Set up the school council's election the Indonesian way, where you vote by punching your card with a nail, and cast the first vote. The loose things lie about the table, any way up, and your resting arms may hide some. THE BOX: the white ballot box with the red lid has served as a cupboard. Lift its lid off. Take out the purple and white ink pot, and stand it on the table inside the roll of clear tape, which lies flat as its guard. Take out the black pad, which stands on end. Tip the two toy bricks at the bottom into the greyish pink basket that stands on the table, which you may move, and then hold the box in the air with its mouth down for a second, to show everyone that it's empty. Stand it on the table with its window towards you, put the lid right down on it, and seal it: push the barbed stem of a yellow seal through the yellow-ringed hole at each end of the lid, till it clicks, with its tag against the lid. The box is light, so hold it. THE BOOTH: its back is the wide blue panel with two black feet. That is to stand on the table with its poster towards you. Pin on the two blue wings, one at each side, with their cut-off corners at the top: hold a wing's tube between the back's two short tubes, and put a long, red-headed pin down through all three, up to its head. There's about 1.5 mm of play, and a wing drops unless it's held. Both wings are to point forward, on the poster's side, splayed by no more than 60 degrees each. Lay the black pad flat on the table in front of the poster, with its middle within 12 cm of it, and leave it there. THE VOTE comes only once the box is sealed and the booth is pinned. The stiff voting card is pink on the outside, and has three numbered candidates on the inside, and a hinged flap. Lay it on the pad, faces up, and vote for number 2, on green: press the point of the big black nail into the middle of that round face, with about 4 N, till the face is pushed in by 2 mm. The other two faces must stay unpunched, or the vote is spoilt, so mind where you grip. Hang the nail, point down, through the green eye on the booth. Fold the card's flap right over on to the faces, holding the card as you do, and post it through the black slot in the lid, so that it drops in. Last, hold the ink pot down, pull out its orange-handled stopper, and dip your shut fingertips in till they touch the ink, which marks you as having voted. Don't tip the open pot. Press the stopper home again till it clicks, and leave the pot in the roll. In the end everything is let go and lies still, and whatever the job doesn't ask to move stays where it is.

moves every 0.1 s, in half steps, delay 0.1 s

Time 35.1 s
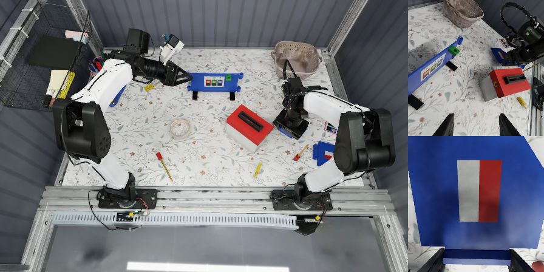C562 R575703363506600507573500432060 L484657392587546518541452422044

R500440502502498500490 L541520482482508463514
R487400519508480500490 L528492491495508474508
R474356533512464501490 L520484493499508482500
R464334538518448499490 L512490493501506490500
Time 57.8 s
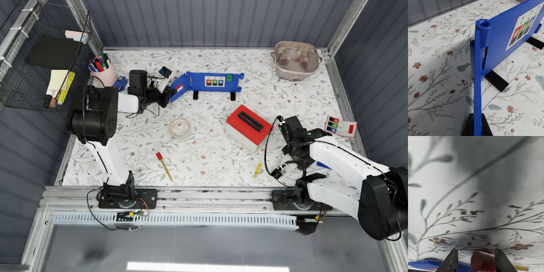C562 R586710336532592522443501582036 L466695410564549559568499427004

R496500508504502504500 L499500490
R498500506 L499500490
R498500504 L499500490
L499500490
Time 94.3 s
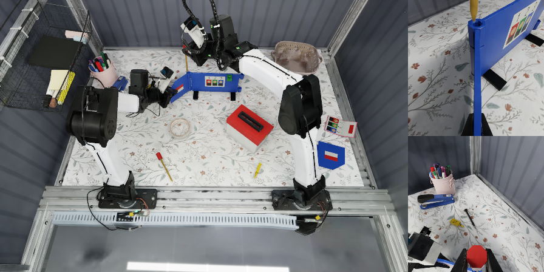C562 R479651421425542551556500583016 L466695409563551558567501426004

R506498502
R504496502
R506498502
R504498502
R506496502
R504498500
R504498502
R504496502
R506496502
R506496502
R506498502
R504498502
R504498500
R504496500
R506496502
R506496502
R506498502
R504498500
R504498502
R504496502
R506498502
R506496502
R508496502
R508498504500502496490
R508498504
R508498502
R508496502
R506496502
R506496500
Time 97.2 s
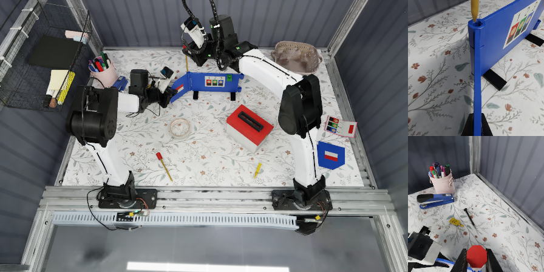C562 R479652421425542551557500582016 L466695409563551558567501426004

R506496500
R506496502
R506494502
R506494500
R506494500
R506494502
R506494502
R506494502
R506494500
R506494500
R504492500
R504492500
R502490500
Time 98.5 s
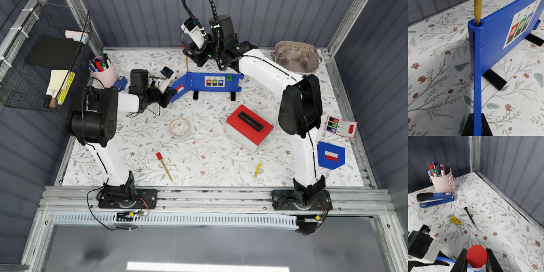C562 R479652421426543551557501582016 L466695409563551558567501426004

R502490502
R504490502
R504490502
R502490502
R502490500
R502490502
R502490502
R502492502
R502494502500500498490
R502500504
R502506504498500496490
R500510506
R500514506
R500516506498498496490
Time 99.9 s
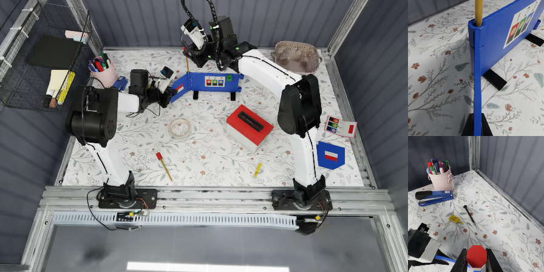C562 R479654422426544551557501582016 L466695409563551558567501426004

R500520506496498496490
R498524504496498496490
R498520504496498496490
R500508502
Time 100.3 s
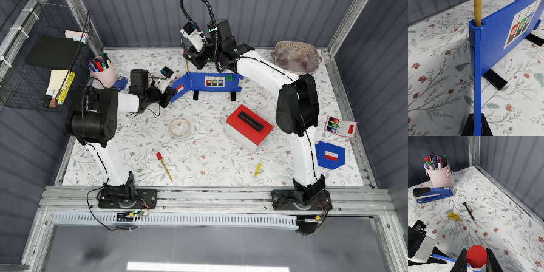C562 R479658422427546550557502582016 L466695409563551558567501426004

R500506502
R500508502498498498490
R500508502
R500508502
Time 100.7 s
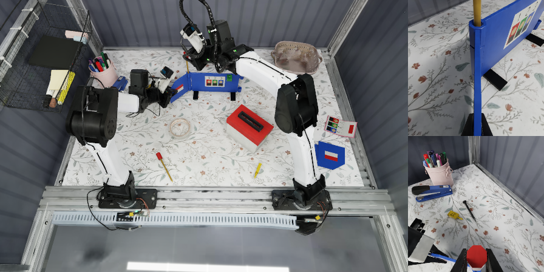C562 R479660423427547550557502582016 L466695409563551558567501426004

R500504502
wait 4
R500506500
R500510500
R500520500
R502534498
R502546498502498502490
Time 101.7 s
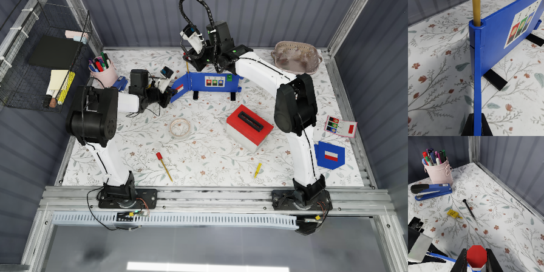C562 R479661423427548550557502582016 L466695410563551558567502426004

R502556496
R502552496
R502546496
R502544496
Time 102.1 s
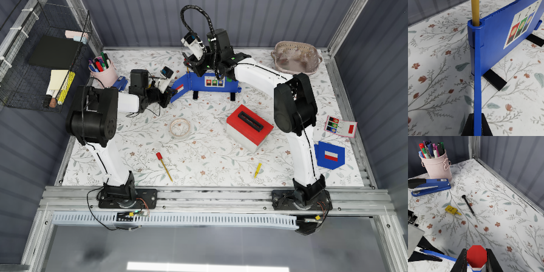C562 R479668423427547550557502582016 L466695409563551558567502426004

R502546496
R502548496
R502546496
R502540496
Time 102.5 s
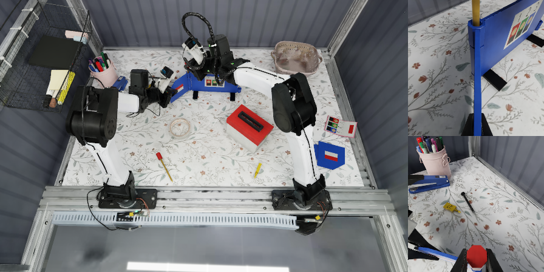C562 R479673423427546550557501582016 L466695410563551559568501426004

R502536496
R502536496
R502538496
R502536496
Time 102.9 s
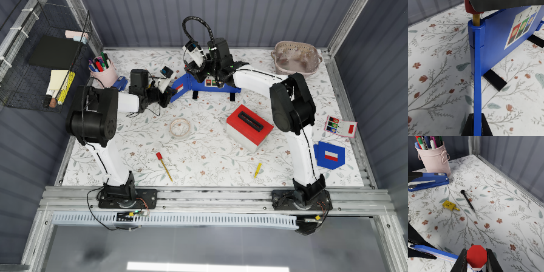C562 R479675423426546550557501582016 L466695410562551559568501427004

R502538496
R504540496
R504536494
R504530494
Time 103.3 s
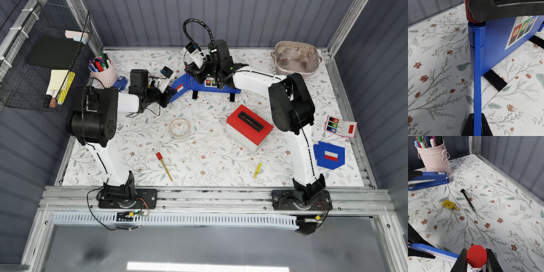C562 R479677423426545550556501583016 L466695410562551559568502427004

R504526494 L504500498
R504524494
R504522494
R504522494
R504522494
R504522494
R504522494
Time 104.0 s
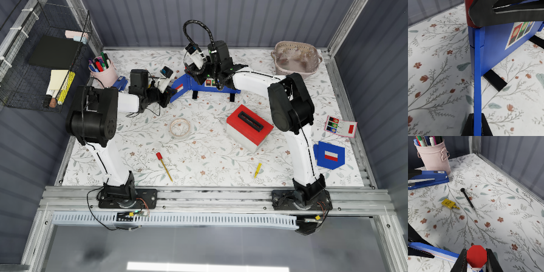C562 R479678423426545550556501583016 L466695410562552559568502427004

R504520494
R504520494494500496490
R506520496494502496490
R504520496494502496490
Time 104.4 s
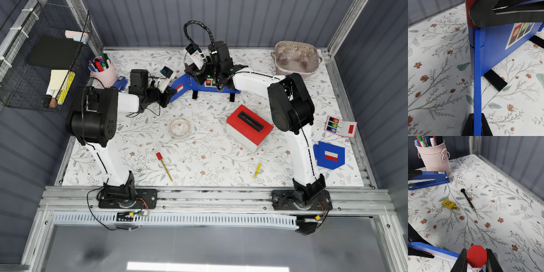C562 R479678423426544550556501583016 L466695410562552559568502427004

R504520496494502496490
R504520496494502496490
R506520496494502496490
R506520496494502496490
R506520496494502496490
R504520496496502496490
R504520496494502496490
R506520496494502496490
R504506498496506496490
R502492500498512498490
R504494502498512498490
R506494504498512498490
R506494502498510498514
R506494502498510498512
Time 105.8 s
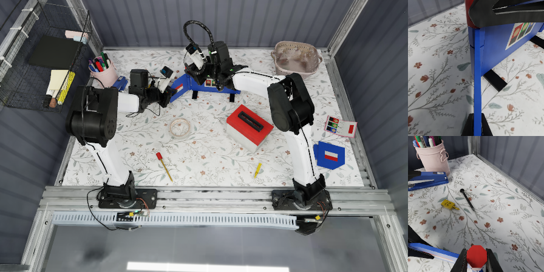C562 R479678423426544551557502582017 L466695410562552559568502427004

R506494502498510498510
R502490498
R500488496 L494500504
R498488496 L494500504
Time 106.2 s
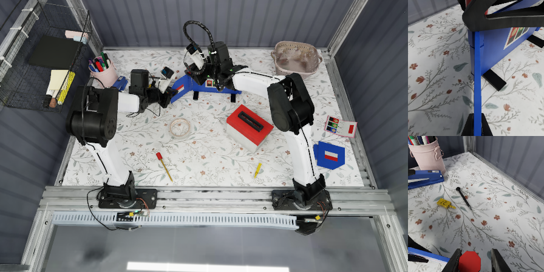C562 R480679424428546553560501580028 L467695409564551558567501425004

R498480496 L494500504
R498474496 L494500504
R498456494 L494500504
R498438494 L496500504
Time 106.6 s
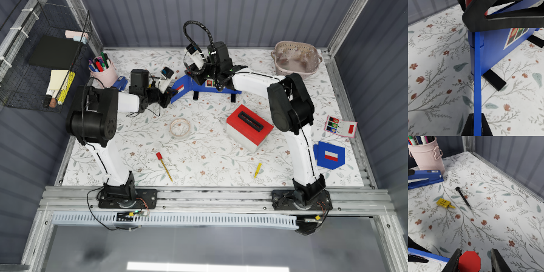C562 R480679424429546553561502580028 L467695409564551558567501425004

R498426494 L496500504
R498412496 L496500504
R496406496506500504500 L494500504
R496402498508500508500 L496500504
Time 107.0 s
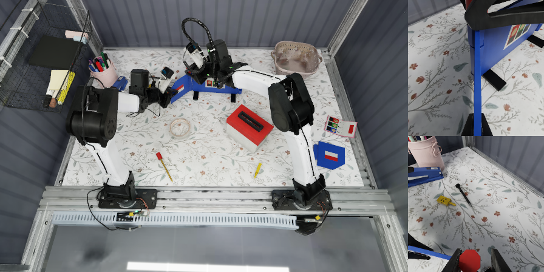C562 R480679424430550552561503579028 L467695409564551558567501425004

R496406496510500507500 L496500504
R496410496510500507500 L496500504
R494414498510500507500 L496500504500498500523
R494414498512500509500 L496500504500498500523
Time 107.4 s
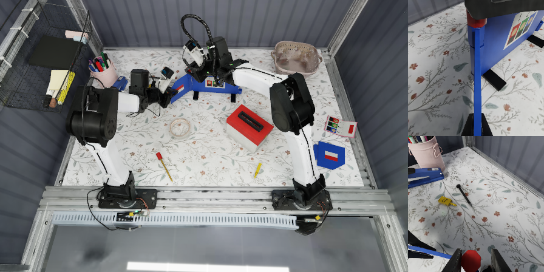C562 R480677423431551551561504579028 L467695409564551558567501425006

R494416498512500509500 L496500504500498500517
R494418500512500509500 L494500504
R494418500512500509500 L494500506
R494418500512500509500 L494500504
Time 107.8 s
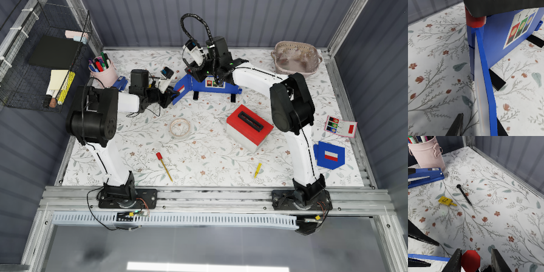C562 R480677423431552551561504579028 L467695409564552557567501425025

R494418500512500509500 L490494501
R494418500512500509500 L484490495
R494422500512500509500 L469478482
R496444500510500507500 L454464470
